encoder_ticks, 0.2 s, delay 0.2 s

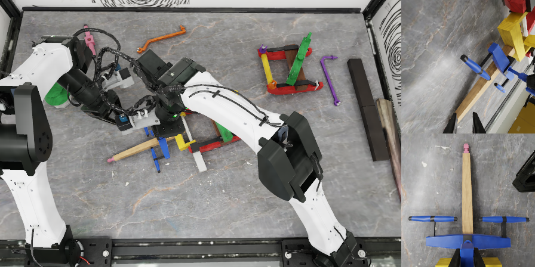R joints 47 133 118 -66 -19 -60, 292 99 91, -13 34 -93, 94 33 -1, 11. L joints -2 127 94 -80 35 34, 331 195 66, -33 -57 -75, -35 -66 66, 15. Camera -7 5 853, 36 -2 -93, -1 -100 2
2586,3558,3395,1301,1831,1366,11,2023,3492,3121,1133,2450,2431,15

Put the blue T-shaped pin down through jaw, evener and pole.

2583,3560,3357,1337,1832,1361,0,2023,3492,3121,1133,2450,2431,15
